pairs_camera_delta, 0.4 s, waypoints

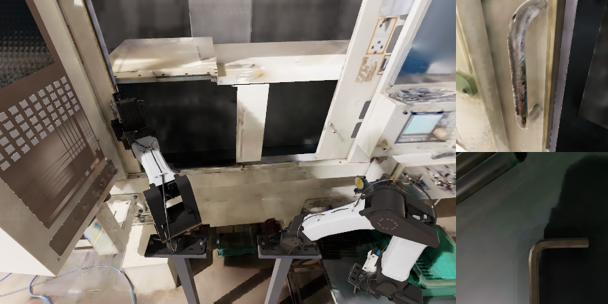R 478 463 823, 19 41 89, 81 44 -37, 4. L -371 -104 804, -58 -28 77, 80 -38 46, 44. Camera 903, -1 -78 -63

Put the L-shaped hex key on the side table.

R: position x=+6 y=+3 z=-1 rotation rx=-0.1 ry=+0.7 rz=-1.8 grip=-4 | L: position x=+0 y=+0 z=+0 rotation rx=+0.0 ry=+0.0 rz=-0.1 grip=+1
